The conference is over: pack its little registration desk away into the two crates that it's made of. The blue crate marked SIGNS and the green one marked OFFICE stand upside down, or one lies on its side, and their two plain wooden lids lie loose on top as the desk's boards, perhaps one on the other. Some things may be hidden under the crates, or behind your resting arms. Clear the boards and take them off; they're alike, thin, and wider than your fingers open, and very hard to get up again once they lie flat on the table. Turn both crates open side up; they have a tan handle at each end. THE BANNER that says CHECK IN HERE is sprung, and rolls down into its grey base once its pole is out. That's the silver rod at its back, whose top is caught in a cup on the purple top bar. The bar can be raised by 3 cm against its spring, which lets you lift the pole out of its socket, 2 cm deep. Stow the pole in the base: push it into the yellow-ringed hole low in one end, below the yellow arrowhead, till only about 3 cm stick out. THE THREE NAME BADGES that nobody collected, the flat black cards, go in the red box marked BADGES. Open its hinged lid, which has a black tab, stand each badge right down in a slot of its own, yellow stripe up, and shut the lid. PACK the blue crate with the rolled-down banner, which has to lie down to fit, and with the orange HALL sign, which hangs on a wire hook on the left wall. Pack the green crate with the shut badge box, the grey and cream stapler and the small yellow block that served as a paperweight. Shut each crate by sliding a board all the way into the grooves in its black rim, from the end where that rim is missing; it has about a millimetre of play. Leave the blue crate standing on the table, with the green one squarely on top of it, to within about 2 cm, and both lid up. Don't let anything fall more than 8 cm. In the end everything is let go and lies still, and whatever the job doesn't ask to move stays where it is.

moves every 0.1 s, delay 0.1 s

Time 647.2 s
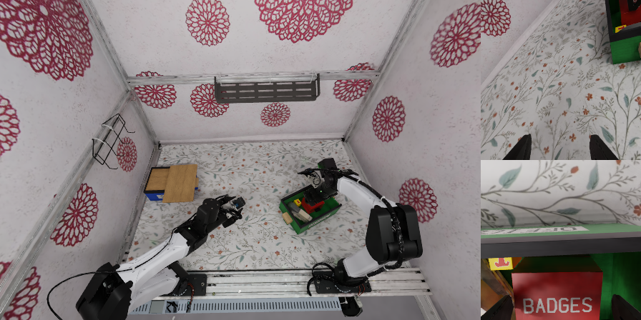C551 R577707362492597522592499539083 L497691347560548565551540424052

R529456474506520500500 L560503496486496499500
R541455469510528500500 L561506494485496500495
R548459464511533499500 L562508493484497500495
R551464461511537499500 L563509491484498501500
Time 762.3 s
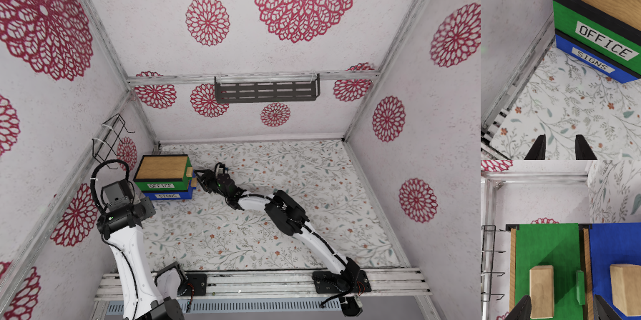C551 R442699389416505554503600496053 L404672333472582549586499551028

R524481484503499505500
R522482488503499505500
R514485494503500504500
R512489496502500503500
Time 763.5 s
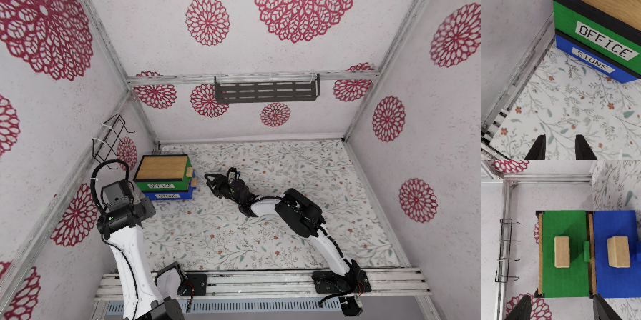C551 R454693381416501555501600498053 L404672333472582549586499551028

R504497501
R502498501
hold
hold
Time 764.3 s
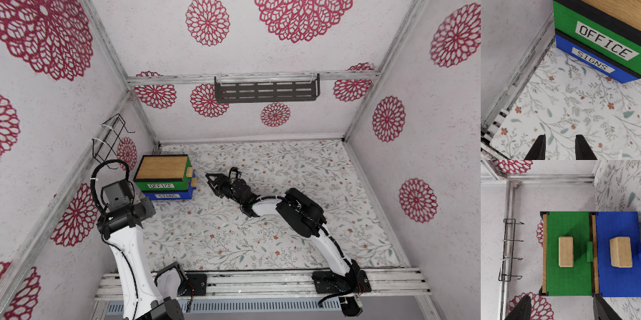C551 R455691381416500554499600499053 L404672333472582549586499551028

hold
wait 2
R489503501499495499509
R479505503500491499509
R469506505500487499514
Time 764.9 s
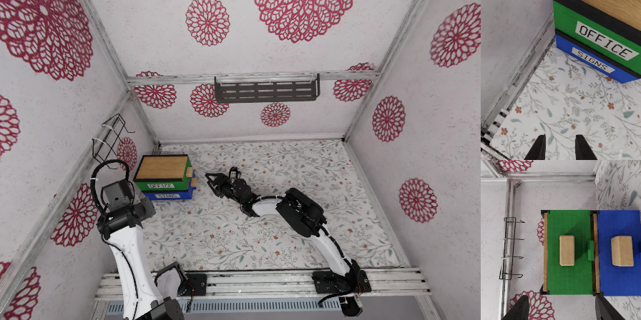C551 R454689381414498551498600500061 L404672333472582549586499551028

R465516506499486497509
R465533504496485493513
R468539502495486491509
R475537501495489491505
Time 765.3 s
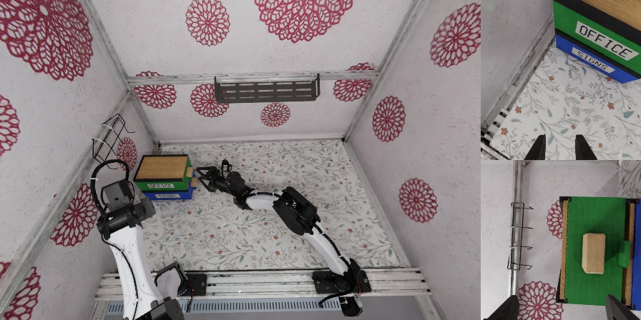C551 R443686383408495539495600502078 L404672333472582549586499551028

R479533500496491492500
R482530500497494493500
R483528501497495494500
R486529501497496494500
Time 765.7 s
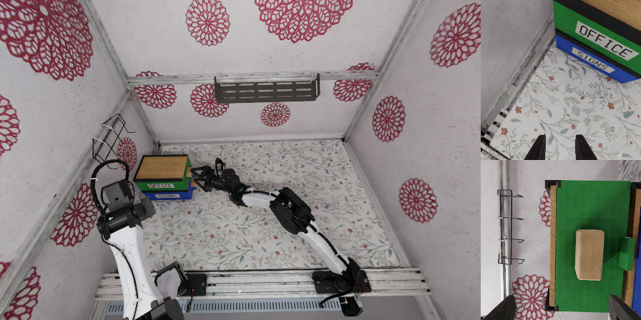C551 R438687383405497533497600501078 L404672333472582549586499551028

R486528500497497495500
R486528499497498495500
R486527500498499495500
R487526500498500495500
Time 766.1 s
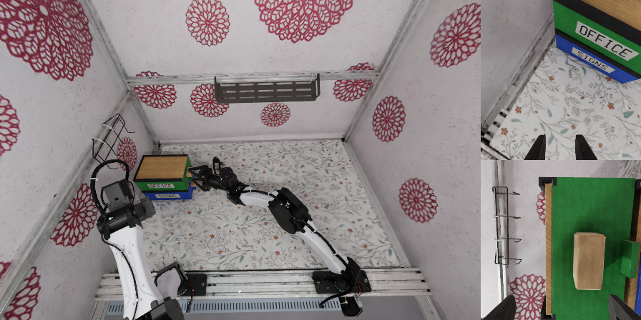C551 R436688384405498531498600501078 L404672333472582549586499551028

R489525499498500495500
R491526497498499496500
R492525497498499496500
R492526497498499496500
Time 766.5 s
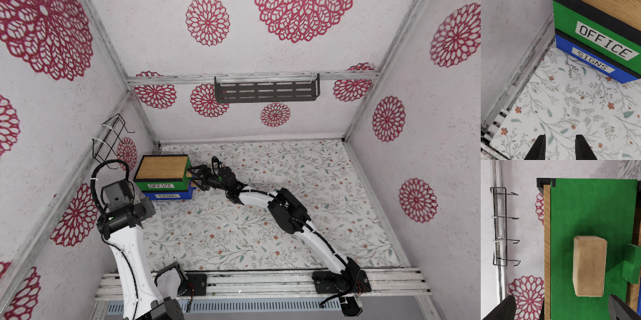C551 R435688384405499531499600501078 L404672333472582549586499551028

R492524498498500496500
R492523497498500496500
R493523497498500496500
R493523497498499496500
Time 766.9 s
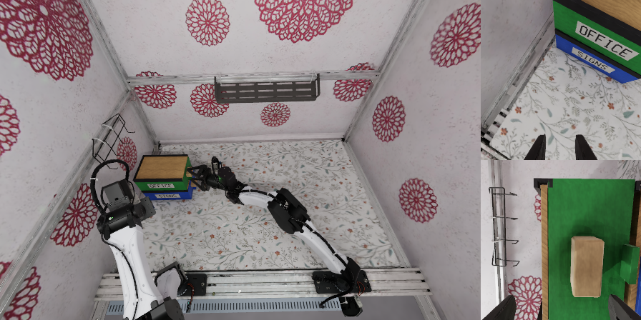C551 R435689384405499531499600500078 L404672333472582549586499551028

R493523497498499496500
R493523497498499497500
R493523497498500497500
R493522497498500497500
R493523497498500497500
R493522497498499497500
R493523497498499497500
R493522497498499497500
R493522497498500497500
R493522497498500497500
R493522497498500497500
R493522497498499497500
R493523497498499497500
R494521497498499497500
R495516498
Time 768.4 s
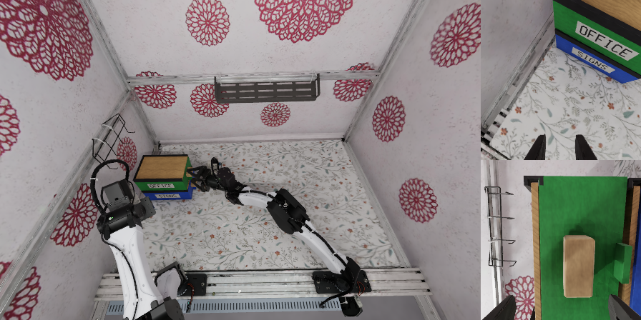C551 R434691384405500531500600500078 L404672333472582549586499551028

R495513498
R495513498
R495513498499500498508
R495513498499500498508
R496513498
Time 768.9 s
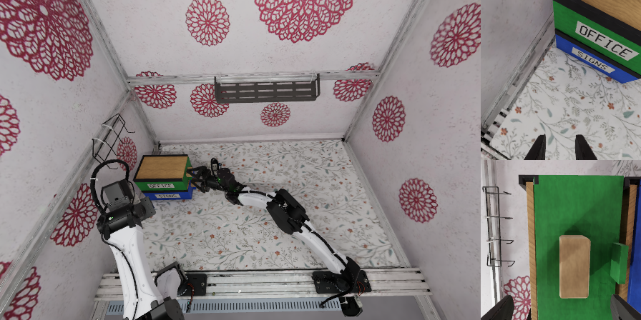C551 R434692384405500530500600499085 L404672333472582549586499551028

R497511499
R498510500
R498510500
R498510500
R498510500
R498510500
R498509500
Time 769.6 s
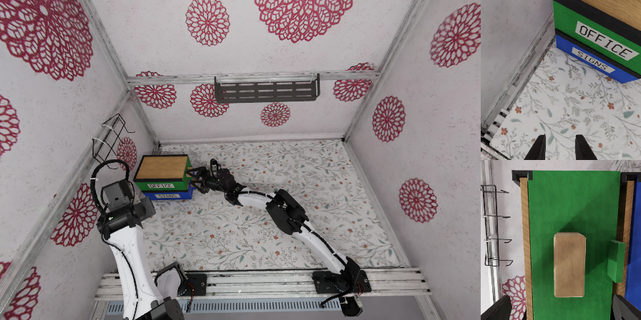C551 R434693383405501530501600499085 L404672333472582549586499551028

R499506499
R499502499
hold
hold
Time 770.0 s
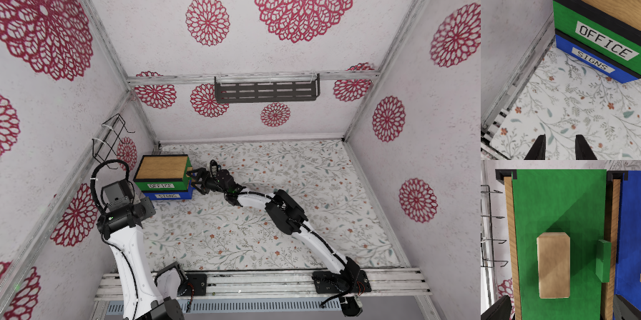C551 R433695383405502530502600498085 L404672333472582549586499551028

hold
R498499500
R497499500
R496499501
R495501501
R496502501
R496503501
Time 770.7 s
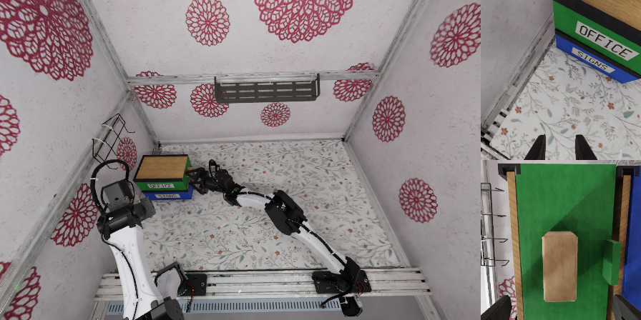C551 R432694383404501529501600499085 L404672333472582549586499551028

R497503501
R497502502
R497502502
R497502502
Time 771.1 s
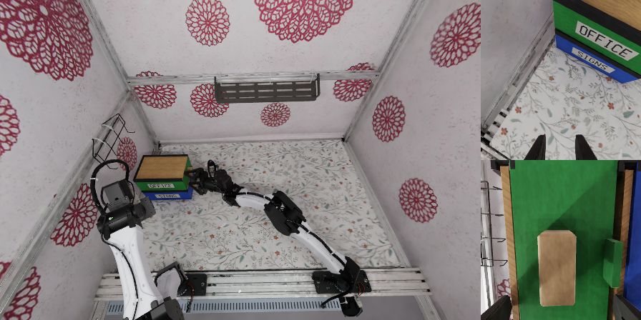C551 R431694383404502529502600499085 L404672333472582549586499551028

R497502502
R497501501
R496502501
R496502500
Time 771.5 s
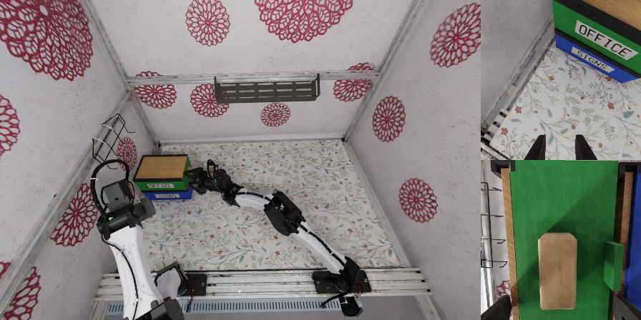C551 R430694383404502529502600499085 L404672333472582549586499551028

R496501500
R497502499
R498502499
R498502499
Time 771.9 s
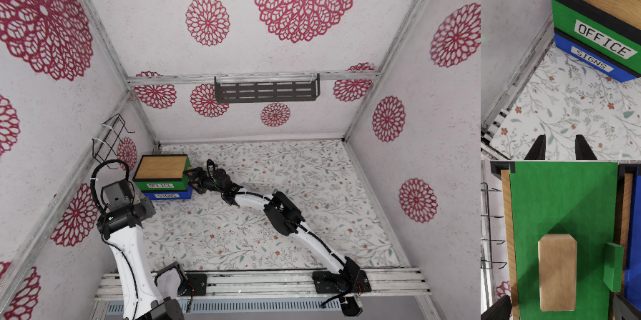C551 R430694384404502529502600499085 L404672333472582549586499551028

R498502499
R498502499
R498501499
R498502499
R499501500
R499501501
R500500502
R501500503
R502500504
R503499505
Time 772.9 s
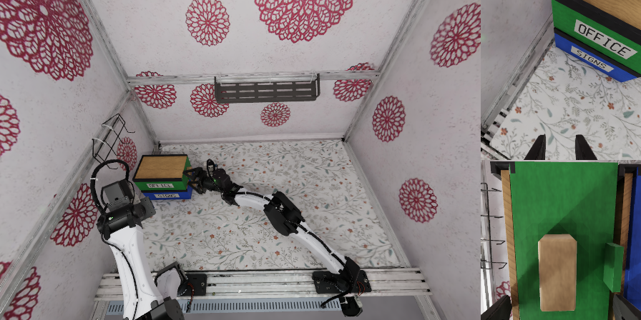C551 R430694384404502529502600499086 L404672333472582549586499551028

R503499506
R504498507
R507498507
R511498507
R514497505
R518497504
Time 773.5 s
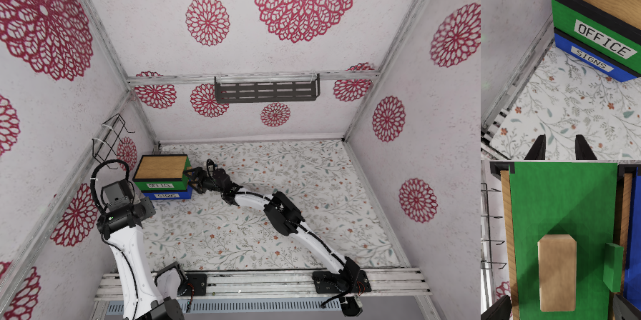C551 R430696384404503530502600498086 L404672333472582549586499551028

R528489500
R537480497
R540461495504500505500
R537449497506501507500
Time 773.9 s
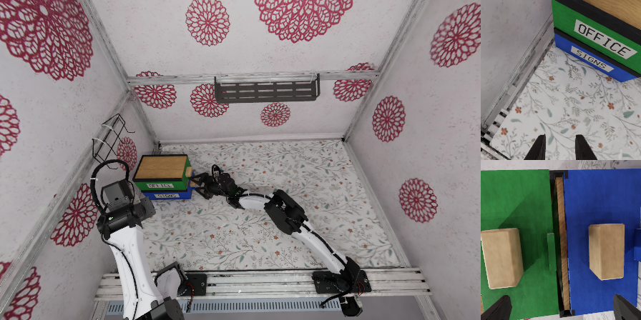C551 R439705382405512530510599492086 L404672333472582549586499551028

R531446497507500509500
R520454497506499508500
R517462496506499507500
R517469497504499505500
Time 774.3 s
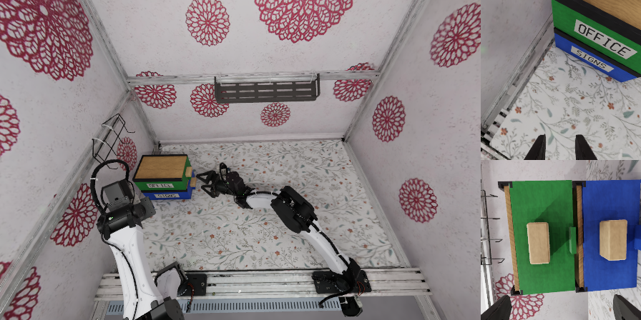C551 R445698381405507531506600496086 L404672333472582549586499551028

R519471497503499504500
R518467499504499505500
R518465500505500505500
R517465499505500505500
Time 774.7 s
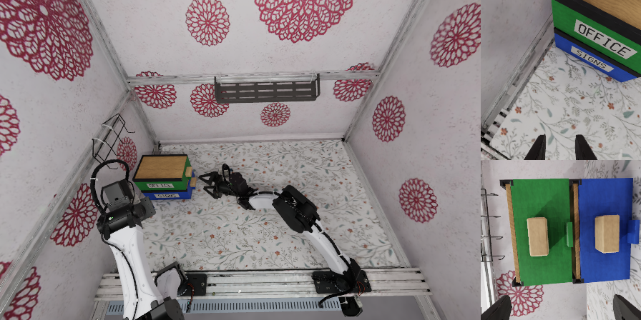C551 R448698380405508531506600495086 L404672333472582549586499551028

R516468498504500505500
R515469498504499505500
R513470499504499505500
R511471501504499505500
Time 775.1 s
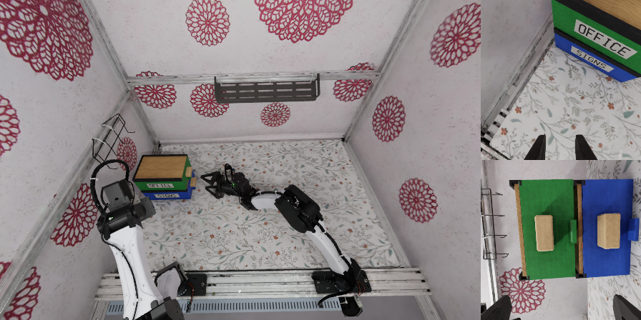C551 R451697379405507531506600495086 L404672333472582549586499551028

R509471501504500505500
R508471501504500504500
R508472500503500504500
R508472500503500504500
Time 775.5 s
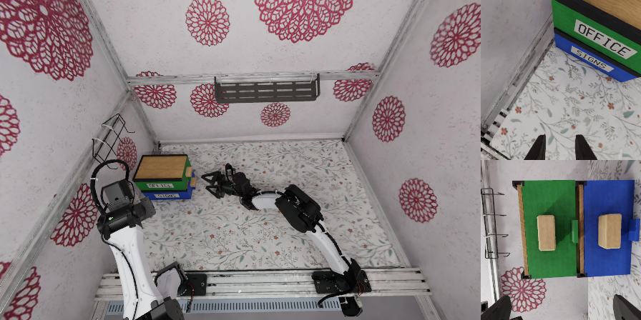C551 R451697379405506531505600496086 L404672333472582549586499551028

R508473501503500504500
R508473501503500504500
R508473501503500504500
R508473501503500504500
R508473501503500504500
R507475501503500504500
R505482501502500503500
R502494500
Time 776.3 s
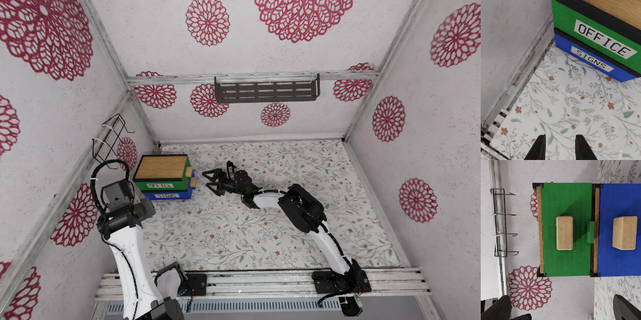C551 R453689380405502531502600499086 L404672333472582549586499551028

R500504499
R500506498
R500506499
R500506499
R500506499
R500505499
R500505499
R500506499
R500505499
R500505499
R500505499
R500505499
R500505499
R500505499
R500505499
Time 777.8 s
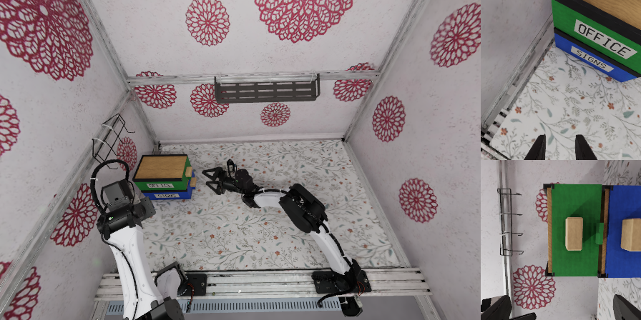C551 R453689379405501531501600499086 L404672333472582549586499551028

R500504499
R500503499
R500503500
R500502500
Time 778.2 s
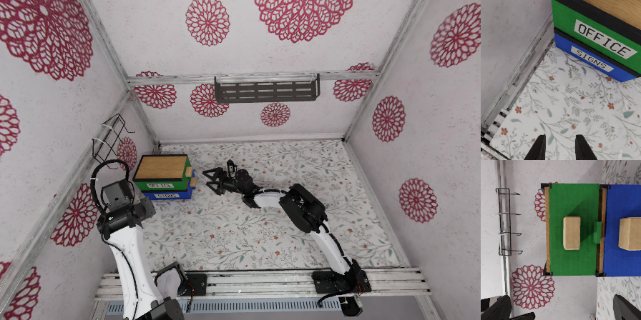C551 R453689379405502531502600499086 L404672333472582549586499551028

R499502500
hold
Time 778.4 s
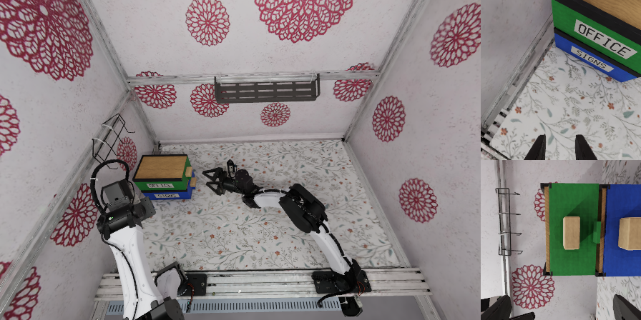C551 R453689379405502531502600499086 L404672333472582549586499551028

done
